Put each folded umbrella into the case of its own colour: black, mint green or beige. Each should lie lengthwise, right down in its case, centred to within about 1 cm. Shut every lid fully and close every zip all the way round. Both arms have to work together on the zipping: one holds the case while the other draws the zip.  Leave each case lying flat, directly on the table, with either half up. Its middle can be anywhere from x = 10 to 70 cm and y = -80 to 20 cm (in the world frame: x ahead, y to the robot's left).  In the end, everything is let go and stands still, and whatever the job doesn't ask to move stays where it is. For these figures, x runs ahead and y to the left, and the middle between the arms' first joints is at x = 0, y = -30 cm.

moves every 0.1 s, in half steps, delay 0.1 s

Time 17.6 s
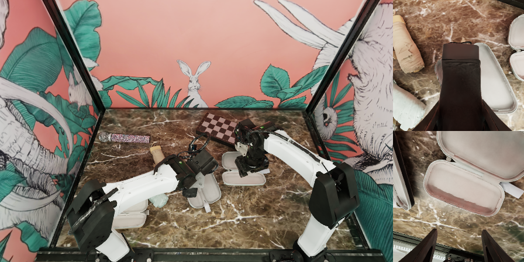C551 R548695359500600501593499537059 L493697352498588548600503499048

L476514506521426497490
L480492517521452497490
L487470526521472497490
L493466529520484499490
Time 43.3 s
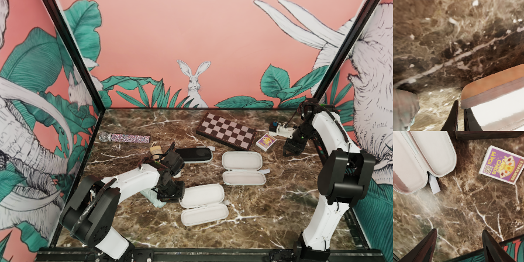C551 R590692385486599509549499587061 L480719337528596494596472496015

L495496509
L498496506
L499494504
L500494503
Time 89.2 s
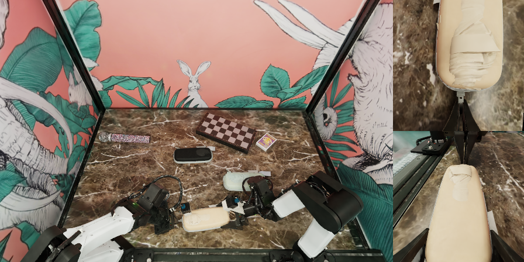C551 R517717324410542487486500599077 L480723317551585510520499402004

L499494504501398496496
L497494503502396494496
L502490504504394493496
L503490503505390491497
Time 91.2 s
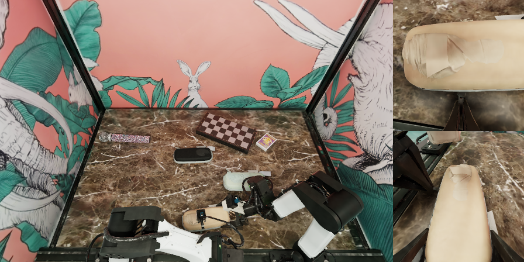C551 R517717324410543487486499599077 L502723305490586550599504513004

L556492512508492491497
L547494510508496488497
L537494509506500487497
L535494509506500487497
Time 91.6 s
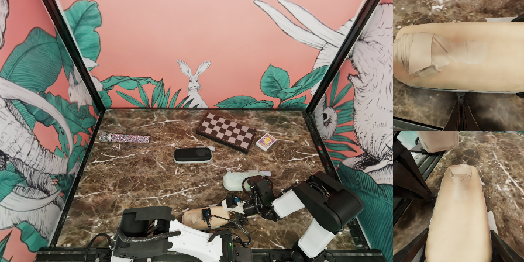C551 R517717324410543487486500599077 L505723305486586549598506518004

L535494509508500485516
L536494508508500485516
L533494508506500487512
R501500493 L513496509507500495500
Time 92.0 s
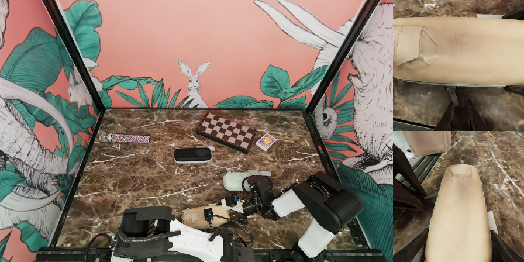C551 R517717325411543489488500599077 L509722305491586550598501518018

R501500490 L495498509506500502500
R501500490 L489498506504500504500
R502500491 L489498503
R502500491 L490500502
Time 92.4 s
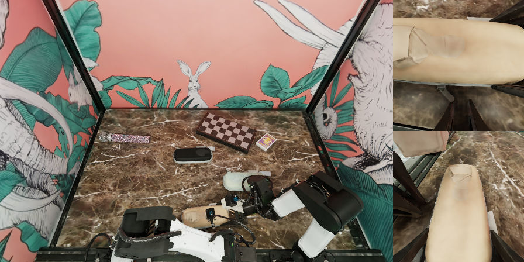C551 R517717325411543489488500599077 L511722306493585552598498517018

R502500491 L489500501
R502502491 L489502501
R502502491 L490502499
R502502491 L490502499
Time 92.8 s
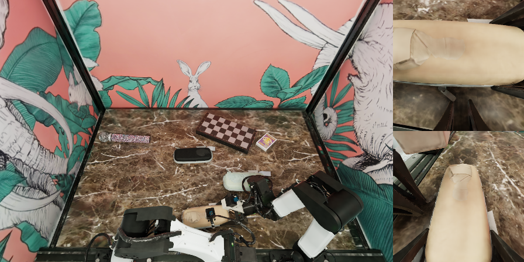C551 R517717325411543489488499599077 L511722306492585552598498517018

R502502491 L493502499
R502502491
R501502493
R501502493
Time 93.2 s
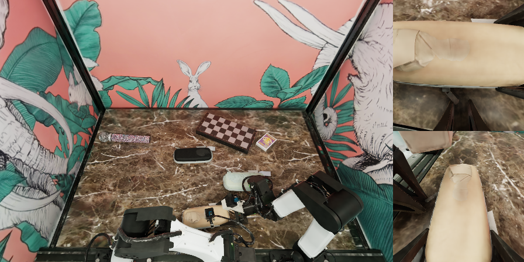C551 R517717325410543490487498599077 L510722306491585552599500517018

R501502493
R501502493
R501502493
R501502493
R502500494
R502502494
R502502494
R500500494
R501500496
hold
R501500499497500500517 L502482489
R500500497497500500517 L504464477
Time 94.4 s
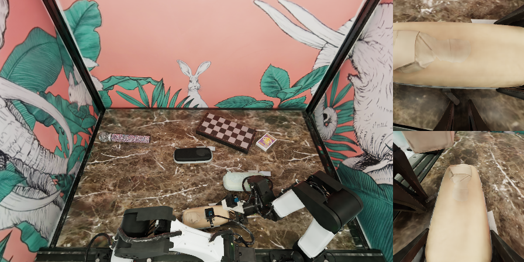C551 R517717325410543489487498599079 L510722306491585552598500517018

R500500500499500501513 L508448467
R496494510 L513434461
R495494512 L510446471
R495494509 L501464484
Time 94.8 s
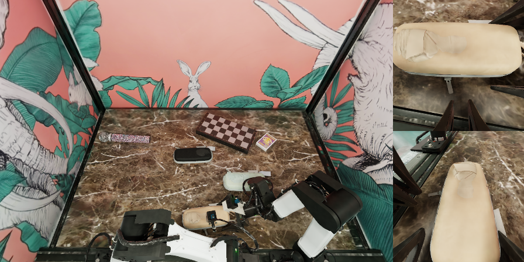C551 R518718323411543487486502599092 L511718303490584553599501516018

R495494509 L484466494501516496500
R496492510 L474458496505536491500
R496494510 L466446496511556488500
R495494509 L474436499515570484500
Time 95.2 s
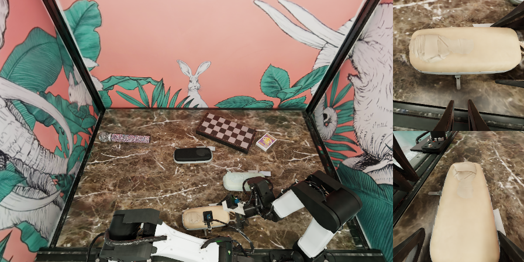C551 R518718323411543487486501599092 L505713301495584554600501508018

R496470507 L483440504519576482500
R498448506 L488444508520578483500
R497424503 L498450514522580482509
R499414501 L505452518522582482509
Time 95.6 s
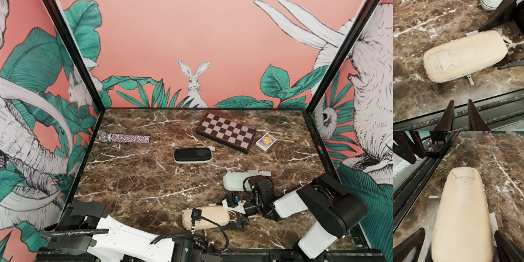C551 R517713324410542488486499599092 L497705302520581556596494473020

R502416480494502495500 L513458525523582483521
R506418460491504492500 L517462526523584483516
R506446454484526485488 L524466524523588483524
R505472459477548477488 L528466522523592483516
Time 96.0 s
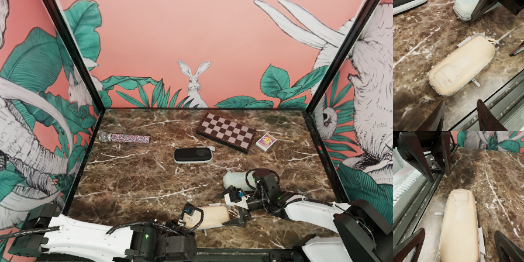C551 R517697322409540491488495599090 L492702308543574551581493442046

R508502467471566472481 L534462519523596480524
R513516479468580469488 L536458514524602479516
R517520493468588469482 L539460505526608477523
R520522502471594469488 L540460498528612474515
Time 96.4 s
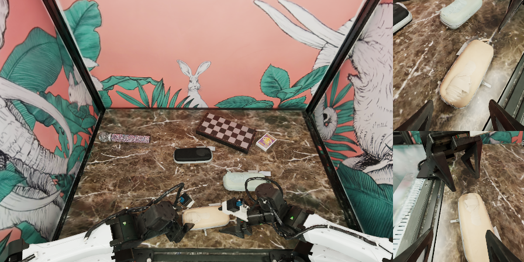C551 R515693312412548505508504600067 L489702316560570539560494420076

R523524510474598469481 L546476493527600473513
R519514517480600471487 L551494494524584473505
R513502525487600478486 L554506497522560472500
R510502528492600479492 L550512504522542472500
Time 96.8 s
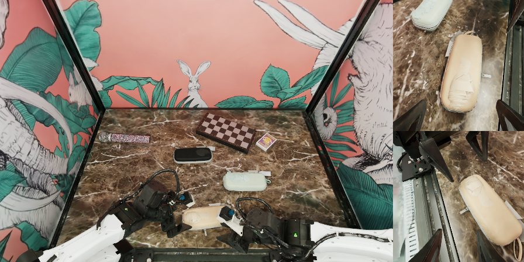C551 R516697306427564524542513590045 L490707318570569516528493404092

R507512525493594481492 L543490512522526472500
R504512522495590485500 L541464517524518470500
R497512519497584489494 L538448520522512472500
R491516513498580487500 L529454515518510476500
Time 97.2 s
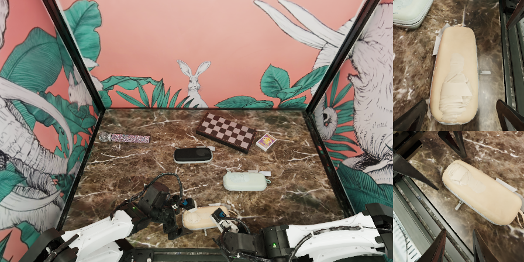C551 R515702304449576541571510570035 L492713316573568509518494402092

R489522509498576487494 L523462510514510481500
R489522506498574487500 L523466507513510482500
R492522503499570486494 L519470506510508485500
R494522500499568483500 L513476506508504488500
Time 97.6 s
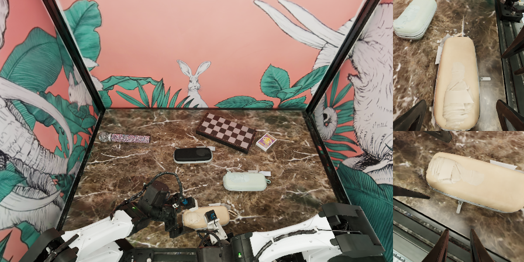C551 R510709303476583550593505536028 L494710318577563510515497401092

R506510502502548489500 L509484505504502493500
R519498506507528493500 L504490504
R529488507508512494500 L501496501
R520486507508504494500
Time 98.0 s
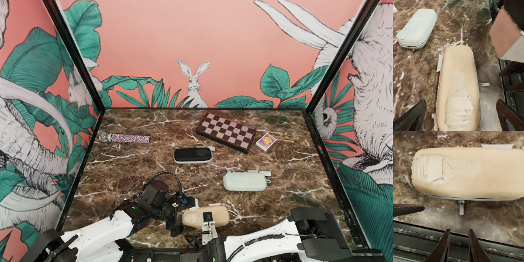C551 R508713302491585551599502513025 L496708318580559510513499401092

R513484506508502494500
R510484506508500497500
R507484507508498497500
R503488508507498498500
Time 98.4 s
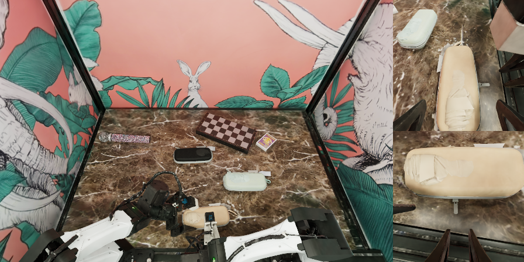C551 R510713301494585552599500511025 L496708318580559510513499401092

R499488507
R496490504
R496492502
R499496501
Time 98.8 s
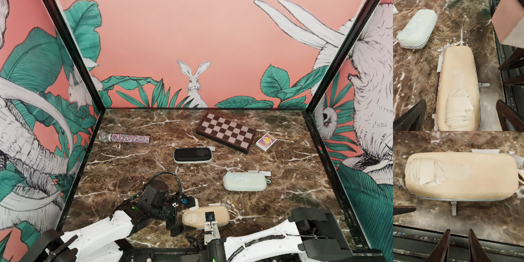C551 R511711302495584554599499511025 L496707318580559510513500401092

hold
hold
hold
hold
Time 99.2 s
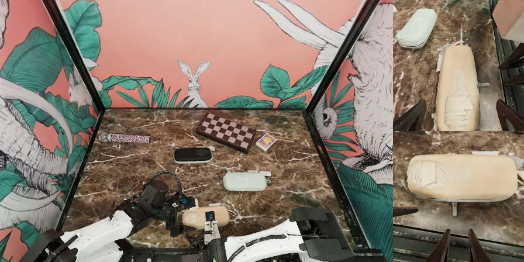C551 R511711302494584554599499511025 L495708318580559510513499401092

hold
R494502500 L496516507501502501500
R490504502499502501500 L492534509501504501500
R486504504 L492548509
R482506505500504503500 L497552500503508497500
R486508504 L500552492503508497500
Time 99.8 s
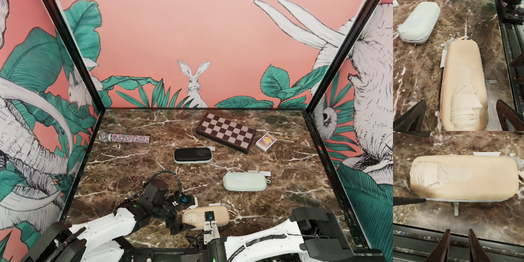C551 R510710302493584554599500512025 L494713320578561510515498401092

R492512503 L504542496507508493500
R495514503 L505524497508506491500
R496516504 L505510497508506491500
R495528512 L504496496507506493500
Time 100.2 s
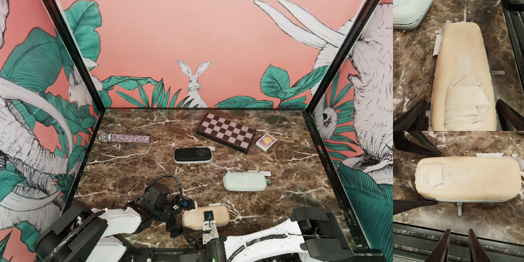C551 R509710302492584554599502512025 L494720320578563509514497401092

R494542522 L502498494505506494500
R496548526 L499502489501506496500
R500548527 L499504489501506496500
R501546523 L497506489
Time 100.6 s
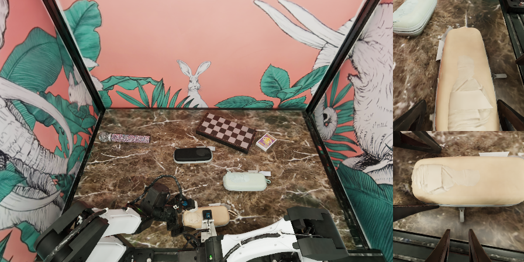C551 R508713305493584554599502510025 L495719320580560510513500401092

R500544521 L495508490
R501536514 L497504495499502501472
R503528508 L500502497499502501472
R504520504 L500502497499500501484
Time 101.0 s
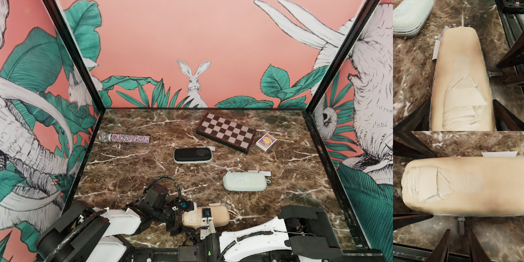C551 R507717307492583555599502510025 L494719319580559509511500401079

R507518504 L499502499499500501487
R510518504500500494500 L499502499499500501487
R511516502500500494500 L499502499499500501487
R507510501
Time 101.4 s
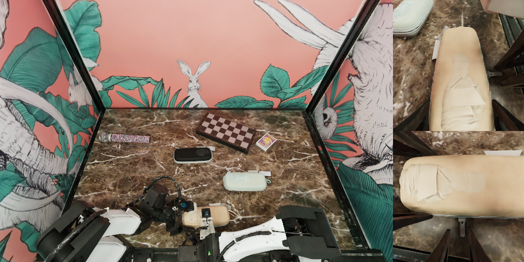C551 R507718307493583555599502510025 L494719319580559509511500401077

R503504500
hold
hold
R500502503499500499493 L500502500
R500502503499502499493 L499500501500500500490
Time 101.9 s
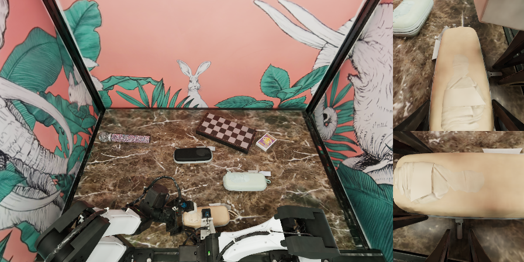C551 R508719308494584555599501511023 L494719319580559509511500401077

hold
hold
R497498497499500501482
R497496497499500501482
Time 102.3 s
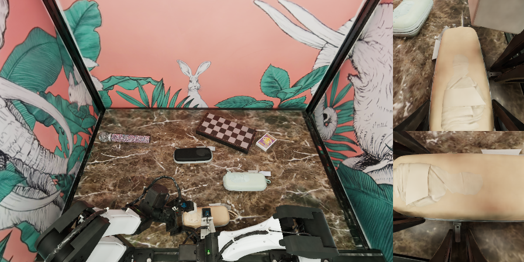C551 R508720308495584555600500510012 L494719319580559509511500401077

R497496497499500501495
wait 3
R516498501500496500496
R531498501500492500496
R547498504500484500496
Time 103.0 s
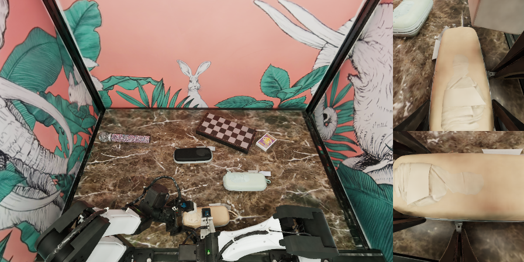C551 R508720308494584555599500511004 L494719319581559509510500401077

R561498506500478500497
R570498509501472496496
R577500513501470493497 L499504504
R580502515504464490496 L498506506502496504490
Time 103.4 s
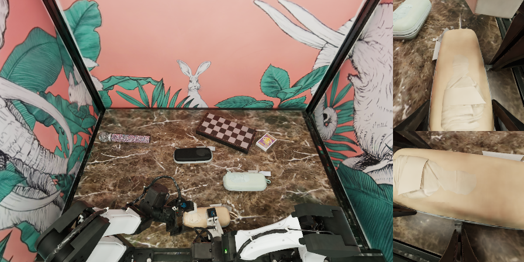C551 R512719308482584552597505525005 L495718319582557507509499400077

R580504518505460488496 L495508506502496504490
R579504520506452490496 L496508504502496504490
R575504521508446488496 L495508503502496504490
R564502525508436491497 L496508502
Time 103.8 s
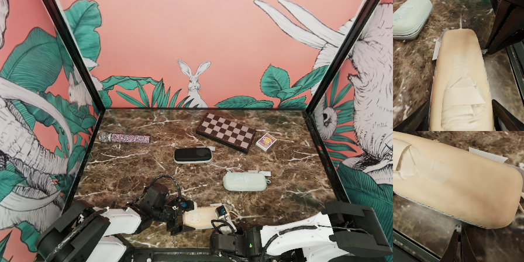C551 R523720311473584547590505544004 L495718319581558508510499400077

R544498523508428494497 L496506499
R530498524507420498497 L497504497
R520498520508414500497
R513498522507410501497
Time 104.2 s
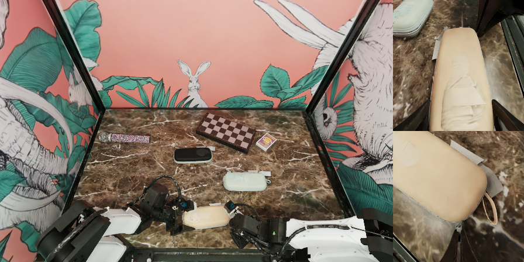C551 R532720317463585539575502567004 L495719319581558508510499401077

R508498518507408501497
R504500520506408500497 L499502499
R502502518506408500497 L497504497
R500502524504410498497 L496504496
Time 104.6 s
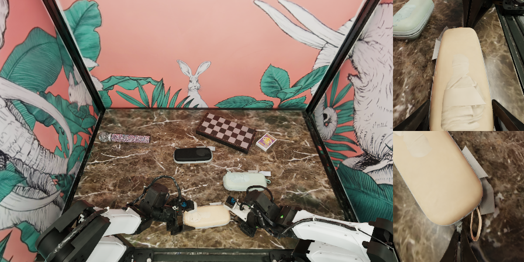C551 R533719323450584523544501590004 L495718320581558509511501401077

R497502527506412500497 L497504495
R493500529504416501497 L498504493
R492500527504420501497 L500502494
R487498526504428501497 L501500496
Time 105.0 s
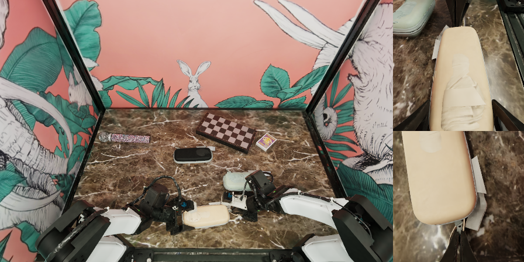C551 R531720330446584503507501600004 L494719320580559510512501401077

R484498524503434503497 L500500494
R480500517503446503497 L501500496
R475500513503458503497 L501500496
R475500507503470503497 L501500496
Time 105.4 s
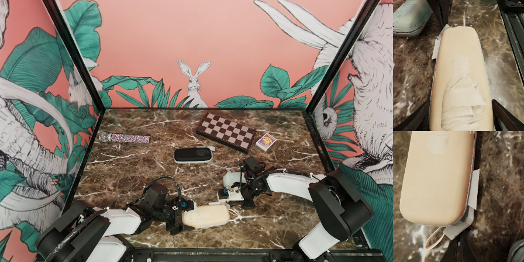C551 R527720335448584489481501598004 L494719320580559510512501401077

R473498506502476504497 L501500496
R469498505502482504497 L501500496
R465498503502484504497 L501500496
R472498502502490504497
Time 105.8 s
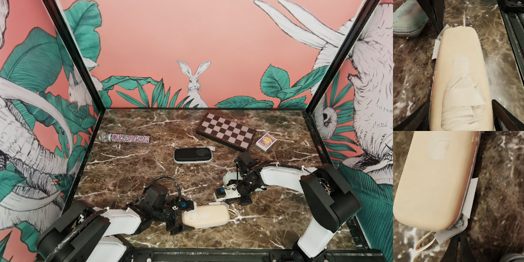C551 R524720337450585483469501595004 L494719320580559510512501401077

R479498500502492504497
R483498498502494504497
R483498498502496504497
R483498498500496506497
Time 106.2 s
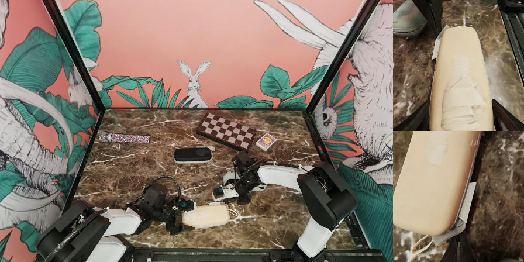C551 R523720337450585482467501594004 L494719320580559510512501401077

R483498498500496506497
R484498499500496506497
R486498498500496506497
R486496498502496507497
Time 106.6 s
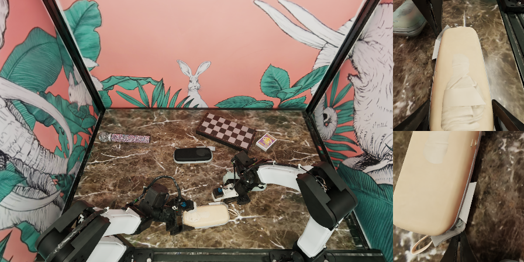C551 R522720337451585481467501594004 L494719320580559510512500401077

R486496498502496507497
R487498499502498507497
R487498499502498507497
R486496498502496507497
R486496498502496507497
R487496499502498507497
R487496499502498507497
R486496498502498507497
R494500500502498507497
R503502503502498507497
R503502503502498507497
R503502503502498507497
R503502503500498506514
R503502503500498506510
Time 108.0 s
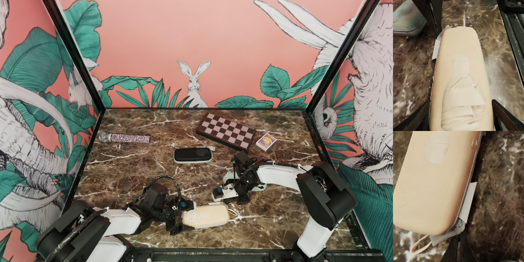C551 R522720337451585482466501594004 L494719320580559510512500401077

R503502503500498506507
R504500498
R507500495
R508500494
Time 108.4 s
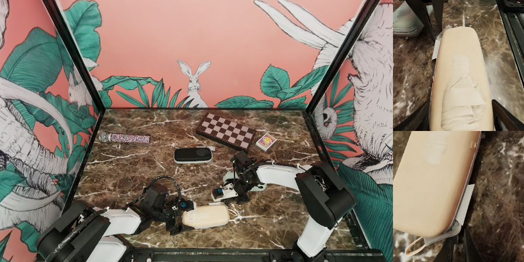C551 R522720338450584482464498593013 L494719320580559510511501401077

R520480499
R530458505
R536416511498506506500 L500500500500500500516
R534378516501510511500 L500500500500500500516
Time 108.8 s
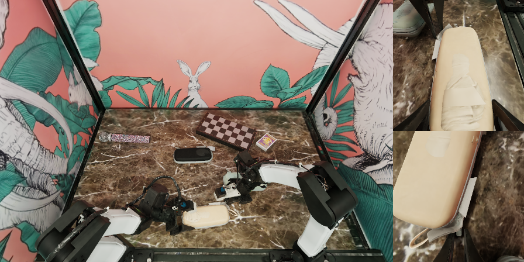C551 R525719338449584481465500594013 L494719320580559510511501401079

R548358527498518520511 L501498501500500500513
R566358532494522524511 L505486515505498497500
R599402545488530532540 L508484518507498495500
R619438553485534541540 L508484518507498495500
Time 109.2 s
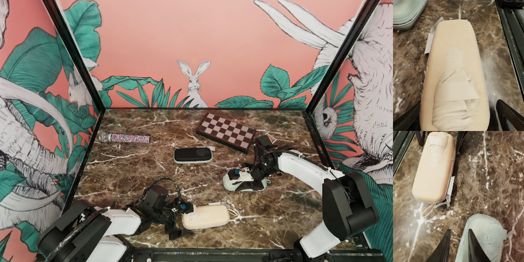C551 R532701346439579489475494597023 L493721318579561507510497401092

R619488553484532542540 L507484517507498495500
R605520553487526542534 L507484517507498495500
R563548535493512532523 L506462514507498495500
R531560519500504521508 L505442510505498497500
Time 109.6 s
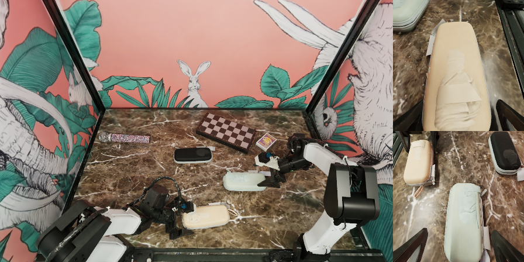C551 R555698358424565501500499600085 L494721318579560507510498401092

R505536507505498512500 L502424507
R497518500505498507500 L496428499
L500430508489498509500
L508428521485498511500
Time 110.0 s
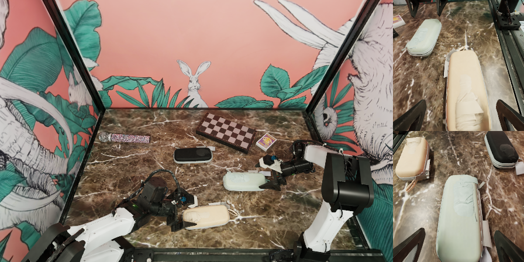C551 R559705361418558502501498600092 L496705322583554512510507401092

R500500494 L529446558487512521485
R500500494 L544470582489526530486
R501500493 L556504603492538539477
R500500494 L556528606495544541484
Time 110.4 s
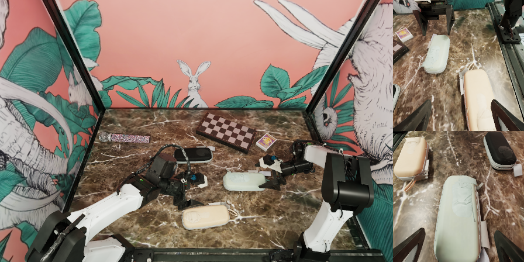C551 R558705361418557503501497600092 L505691335580560506503506400075

R500500494 L553524600501548538476
R500500494 L551518602504550538484
R501500496 L545528599501552541474
L539542594498554547482
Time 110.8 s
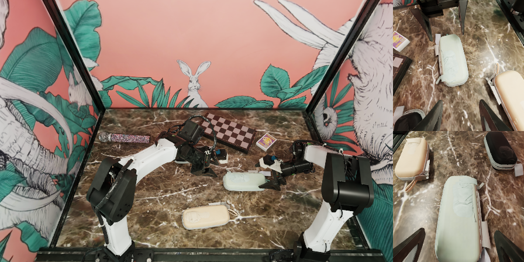C551 R558705361418557502501498600092 L520691358570571492480509402044

L524582569494546546486
L507616544490538544495
L483634498484526539500
L478630483484518534500
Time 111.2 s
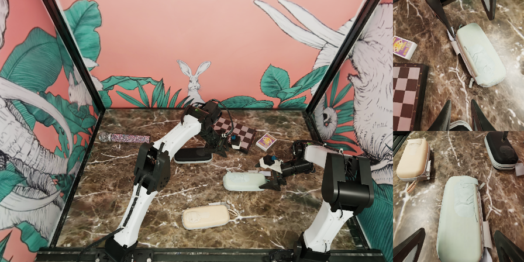C551 R558705360418557502501499600092 L530696377559579486461512409026

L473590470486512525500
L480554480491508516500
L483534483494504513500
L485532484492502512500
